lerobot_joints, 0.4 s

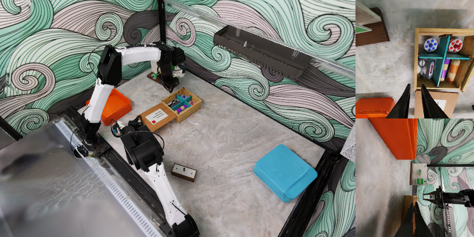R joints 77 141 67 68 35 -86, 228 219 63, 75 65 -7, 6 4 100, 4. L joints -10 127 114 -72 -1 -7, 444 220 110, 10 -1 -100, -6 -100 0, 23. Camera -96 -360 821, 46 44 -77, 69 -72 0
{"right_j1.pos": 76.8, "right_j2.pos": 140.8, "right_j3.pos": 67.2, "right_j4.pos": 67.9, "right_j5.pos": 35.2, "right_j6.pos": -85.7, "right_grip.pos": 4, "left_j1.pos": -9.8, "left_j2.pos": 127.0, "left_j3.pos": 114.1, "left_j4.pos": -72.2, "left_j5.pos": -0.6, "left_j6.pos": -7.2, "left_grip.pos": 25}

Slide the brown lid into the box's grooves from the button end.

{"right_j1.pos": 76.0, "right_j2.pos": 141.9, "right_j3.pos": 67.9, "right_j4.pos": 72.3, "right_j5.pos": 34.6, "right_j6.pos": -86.9, "right_grip.pos": 0, "left_j1.pos": -9.8, "left_j2.pos": 127.0, "left_j3.pos": 114.1, "left_j4.pos": -72.2, "left_j5.pos": -0.6, "left_j6.pos": -7.2, "left_grip.pos": 26}
